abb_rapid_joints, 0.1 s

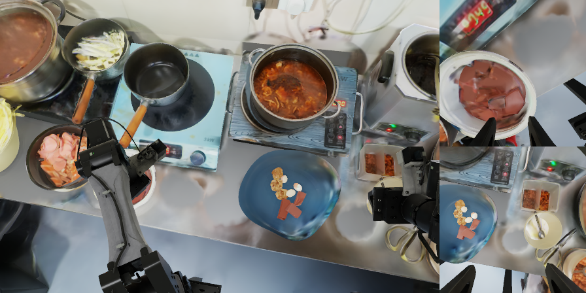R joints 4 77 89 -77 -2 -5, 289 -199 274, 42 7 -90, 18 -98 0, 82. L joints 33 92 79 -74 5 69, 251 382 146, 8 -4 -100, -59 -81 -1, 37. Camera 89 139 1018, 32 5 -95, 17 -99 0
T_ROB_R: MoveAbsJ [4.2,76.6,89.1,-76.9,-1.6,-5.1], vmax, fine, tool0;
T_ROB_R: g_MoveTo 81.6;
T_ROB_L: MoveAbsJ [33.1,91.8,78.6,-73.6,5.4,69.2], vmax, fine, tool0;
T_ROB_L: g_MoveTo 37.5;

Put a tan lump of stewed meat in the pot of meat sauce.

T_ROB_R: MoveAbsJ [10.7,80.2,86.2,-71.5,0.5,-1.6], vmax, fine, tool0;
T_ROB_R: g_MoveTo 74.2;
T_ROB_L: MoveAbsJ [29.5,85.7,80.6,-78.5,13.1,64.1], vmax, fine, tool0;
T_ROB_L: g_MoveTo 37.9;
